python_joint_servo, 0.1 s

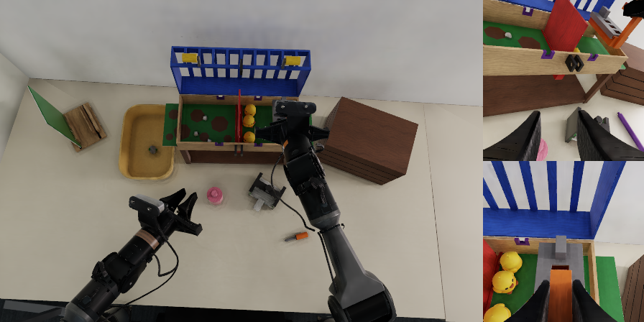R joints 24 110 -108 -22 46 31, 515 -121 292, 76 5 -65, 6 -100 -1, 16. L joints -32 69 -39 -9 0 -15, 318 102 256, 77 -47 -42, -32 -87 38, 26. Camera 195 -3 1002, 28 -2 -96, 5 -100 3
right.servo_j([0.424, 1.911, -1.878, -0.392, 0.800, 0.549])
right.gripper.move(0.016)
left.servo_j([-0.554, 1.213, -0.687, -0.165, 0.005, -0.260])
left.gripper.move(0.026)

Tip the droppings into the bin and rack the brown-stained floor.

right.servo_j([0.414, 1.911, -1.858, -0.418, 0.768, 0.566])
right.gripper.move(0.000)
left.servo_j([-0.491, 1.276, -0.653, -0.105, -0.135, -0.442])
